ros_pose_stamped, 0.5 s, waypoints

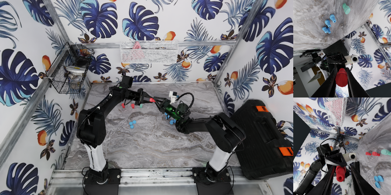R 377 -6 234, 63 77 13, 26 -6 -96, 40. L 379 23 230, 3 -90 -44, 84 -21 49, 25. Camera -130 45 881, 63 0 -77, -1 -100 -2
right_pose: {position: {x: 0.3773, y: -0.0057, z: 0.2343}, orientation: {x: -0.645, y: 0.147, z: -0.335, w: 0.671}}
right_gripper: {position: 0.0396}
left_pose: {position: {x: 0.3793, y: 0.0226, z: 0.2301}, orientation: {x: 0.739, y: 0.414, z: -0.245, w: 0.471}}
left_gripper: {position: 0.0251}

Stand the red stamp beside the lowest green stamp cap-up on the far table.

right_pose: {position: {x: 0.3532, y: -0.0613, z: 0.2310}, orientation: {x: -0.648, y: 0.148, z: -0.333, w: 0.668}}
right_gripper: {position: 0.0397}
left_pose: {position: {x: 0.3905, y: 0.0398, z: 0.2202}, orientation: {x: 0.778, y: 0.376, z: -0.214, w: 0.456}}
left_gripper: {position: 0.0188}
